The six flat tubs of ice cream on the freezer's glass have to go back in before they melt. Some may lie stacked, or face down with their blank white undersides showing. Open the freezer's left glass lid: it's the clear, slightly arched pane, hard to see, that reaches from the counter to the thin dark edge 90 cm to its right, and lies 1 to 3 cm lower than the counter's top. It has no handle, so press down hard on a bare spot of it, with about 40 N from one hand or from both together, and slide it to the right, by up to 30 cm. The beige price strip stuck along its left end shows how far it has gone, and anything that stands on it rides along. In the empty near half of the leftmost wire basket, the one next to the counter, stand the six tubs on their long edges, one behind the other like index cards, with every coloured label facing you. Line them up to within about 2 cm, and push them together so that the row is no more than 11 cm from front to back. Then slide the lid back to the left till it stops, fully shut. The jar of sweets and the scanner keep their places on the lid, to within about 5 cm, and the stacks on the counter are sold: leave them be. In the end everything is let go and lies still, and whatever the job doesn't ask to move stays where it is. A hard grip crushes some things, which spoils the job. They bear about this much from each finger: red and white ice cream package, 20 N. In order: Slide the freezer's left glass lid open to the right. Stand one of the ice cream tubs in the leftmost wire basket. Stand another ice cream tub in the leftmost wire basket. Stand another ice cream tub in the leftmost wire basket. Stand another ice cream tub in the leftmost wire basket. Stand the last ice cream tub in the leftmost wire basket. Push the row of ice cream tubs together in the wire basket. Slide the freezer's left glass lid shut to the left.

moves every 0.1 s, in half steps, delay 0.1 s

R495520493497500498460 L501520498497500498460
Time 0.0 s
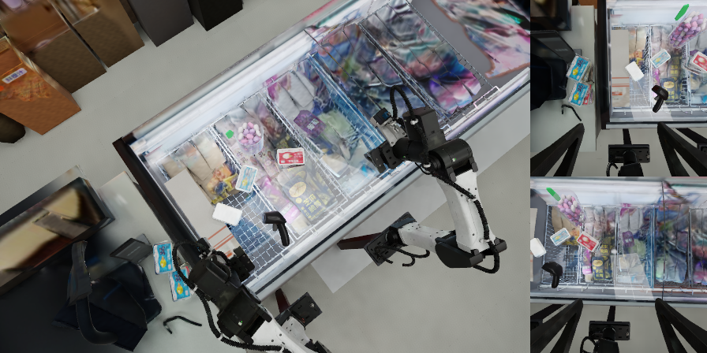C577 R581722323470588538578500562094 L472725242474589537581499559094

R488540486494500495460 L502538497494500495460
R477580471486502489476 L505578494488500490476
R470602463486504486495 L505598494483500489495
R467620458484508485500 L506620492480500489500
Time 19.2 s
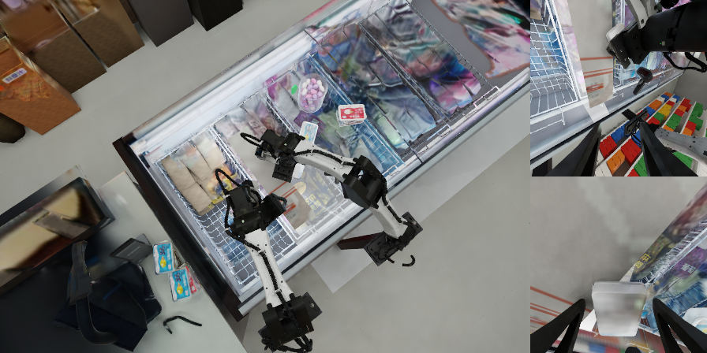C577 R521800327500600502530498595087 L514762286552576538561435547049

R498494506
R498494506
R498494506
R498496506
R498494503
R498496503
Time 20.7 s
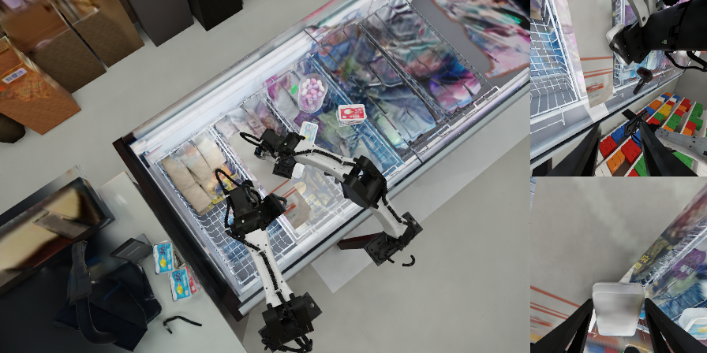C577 R520799327499600502529498596066 L514762286552576538561435547060

R503500500500500500492 L500500500500500500511
R503500500500500500492
R501500498500500500495
hold
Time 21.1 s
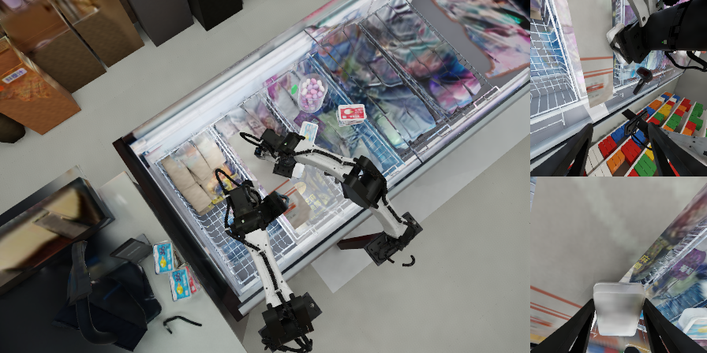C577 R520799327499600502529498596061 L514762286552576538561435547071

R505484497
R511466493
R515434481495504503500
R519402469489508507500
R515390446469524519500
R506394425451536530500
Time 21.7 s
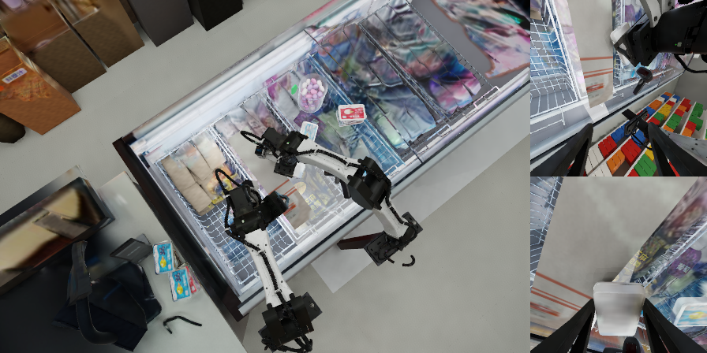C577 R520790325495600501531501595061 L514762286552576538561435547071

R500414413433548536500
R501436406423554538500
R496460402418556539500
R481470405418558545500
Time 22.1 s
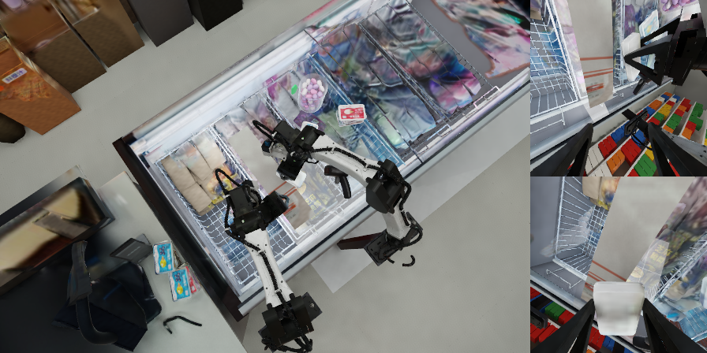C577 R522781313476594475548534581059 L514762286552576538561435547071

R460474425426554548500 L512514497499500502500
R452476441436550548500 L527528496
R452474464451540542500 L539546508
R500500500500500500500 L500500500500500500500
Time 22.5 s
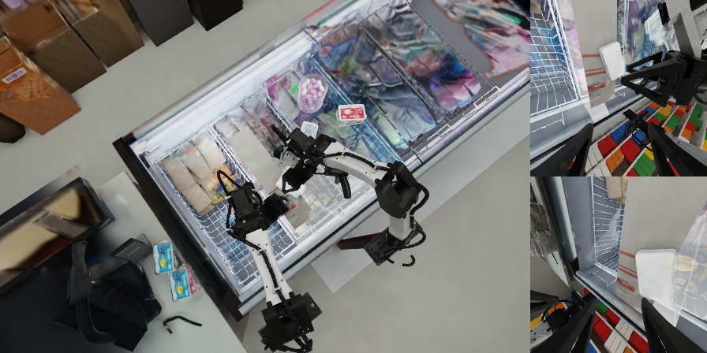C577 R520782301454577456558564551059 L516768284553577535560437549071

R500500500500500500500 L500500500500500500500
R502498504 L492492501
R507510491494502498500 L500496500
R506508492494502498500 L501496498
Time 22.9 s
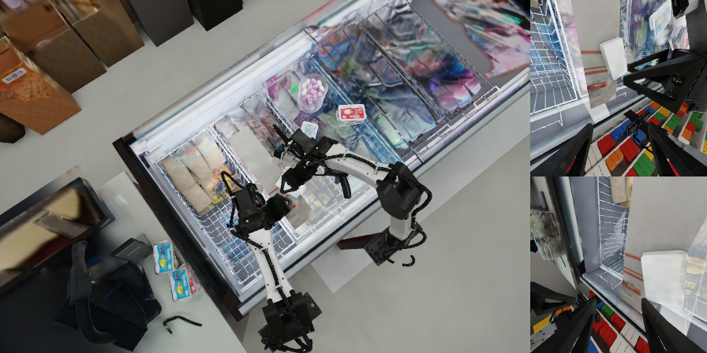C577 R520781302453577458557563552059 L516769285552577536560437550071

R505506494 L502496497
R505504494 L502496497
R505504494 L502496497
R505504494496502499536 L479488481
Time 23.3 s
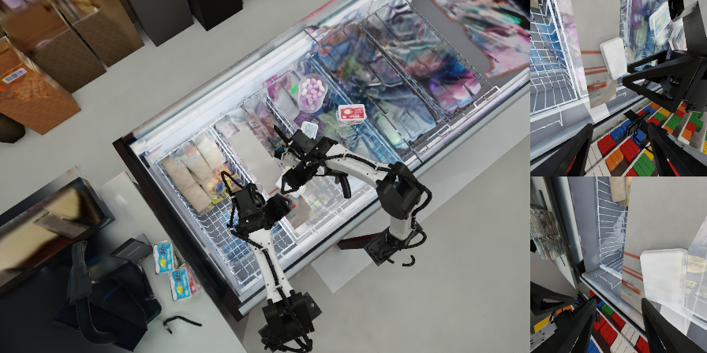C577 R520782302454577457557563552059 L516769285552577536560437550071

R501500496496500499536 L456482465
R500498497497500500519 L424470442503502500500
R497496500 L402456427506504499500
R496496502 L397444418508508499500
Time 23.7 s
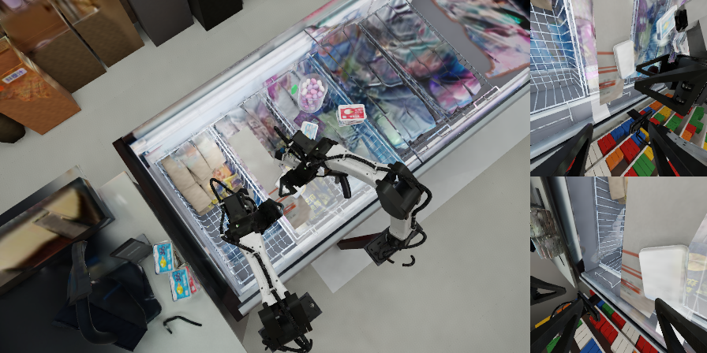C577 R521783301454577457558563552093 L504768278550579536559438552071

R496496502 L404438413508512499500
R496498505507498495500 L422446415508514496500
R498500509514494488500 L437458419503516493500
R498502519530488478500 L462476439499516489500
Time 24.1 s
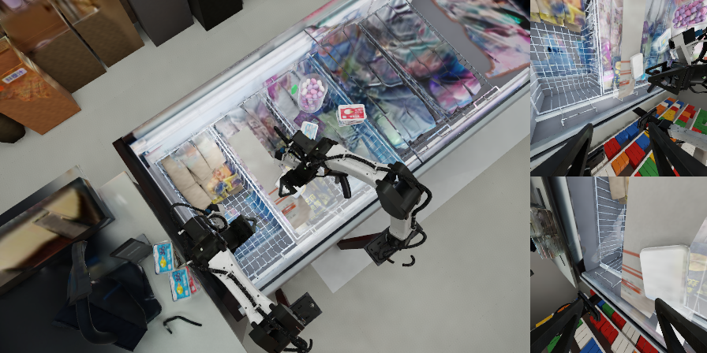C577 R520782302454578457558563552093 L485759265546579542562438549071

R504510527544482464500 L479486453497514488500
R512520527557476451500 L500492472496512489500
R522534530566472440500 L509494482498510490500
R532538533564474436500 L510498490496506492500
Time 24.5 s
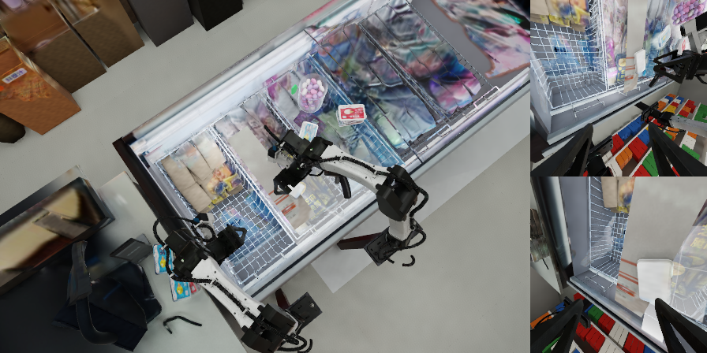C577 R516780305467591474559542569093 L481757260549578540563437546071

R537536540563476438500 L508500493496504492500
R538530538552480447500 L507500495496502492500
R538524536543484455500 L507500495496502492500
R534518527530488465500 L505500497496500492500
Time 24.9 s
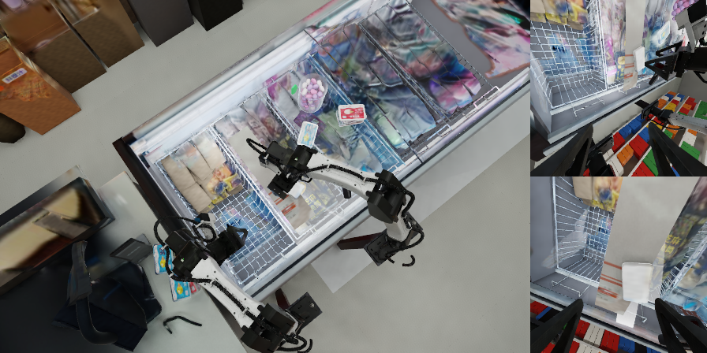C577 R518782307487599494557513581093 L482757260551577539563436545071

R528514522520492475500 L502498497
R523512516513494480500
R518512512511494483500
R517512511510494485500
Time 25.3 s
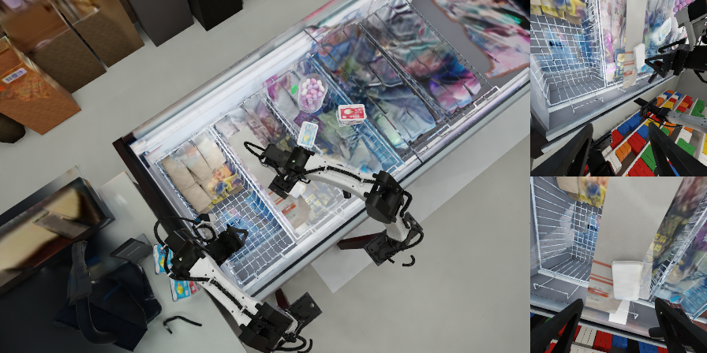C577 R519783309492600498557506582093 L482757259552577537561436546071

R515512510510494485500
R512510507507494488500
R509506505505496491500
R505500504504498495500
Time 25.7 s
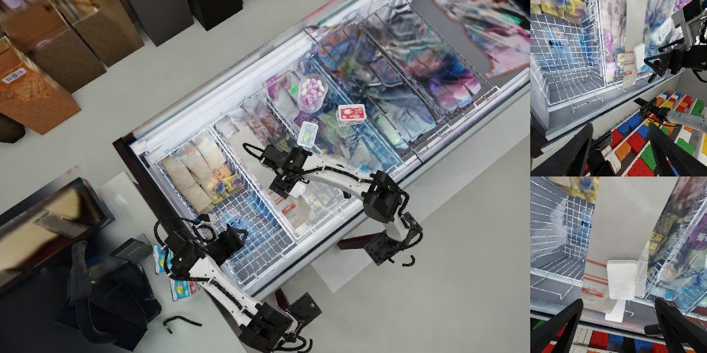C577 R521784310498600501555500583093 L482757259552577537561436546071

hold
hold
hold
hold
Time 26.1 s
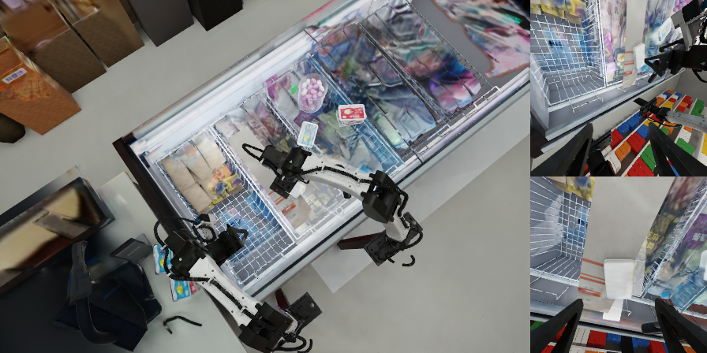C577 R521784311499600503555498584093 L482757259552576537561436546071

hold
R497518500499500502493
R496534502500500503493
R498550503500500503495
R496562505
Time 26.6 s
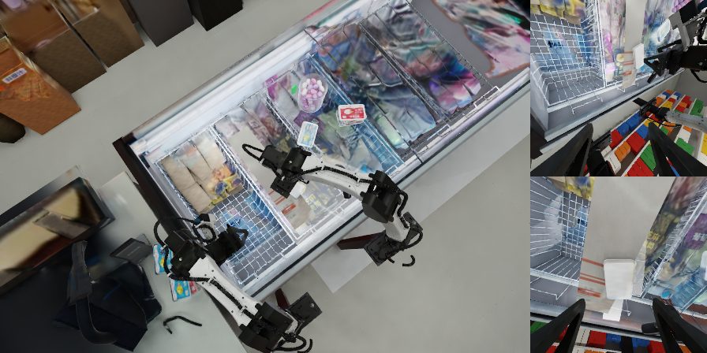C577 R521786310499600503555498584087 L482757259553576538561435546071

R495562506
R491552508503500505500
R490542510504500508500
R491536508504500508500
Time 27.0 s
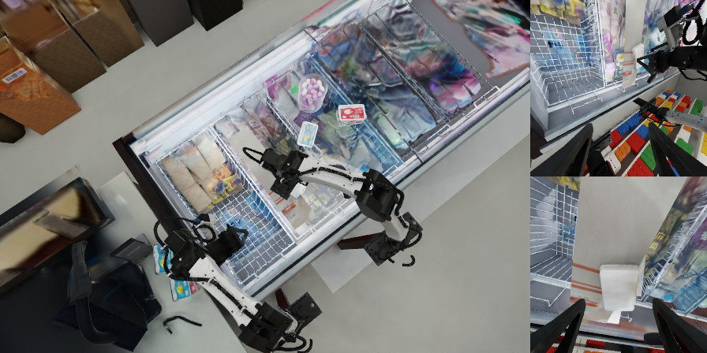C577 R522793310500600502554498584087 L482757259553576538561435546071

R491534508502500507500
R494532508
R495532506
R498534506
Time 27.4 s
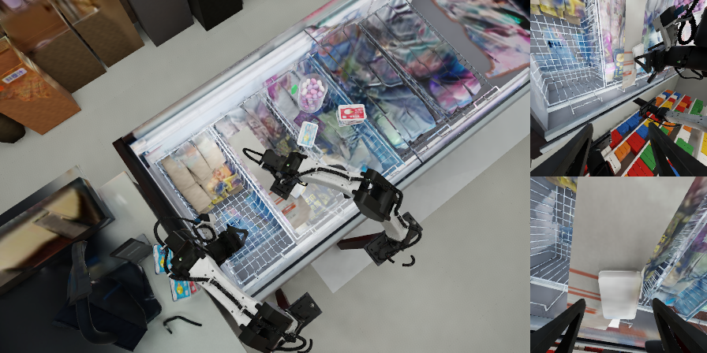C577 R521795311499600503554498584087 L482757259553576538561435546071

R499532504
R500528503
R500522503
R500518503
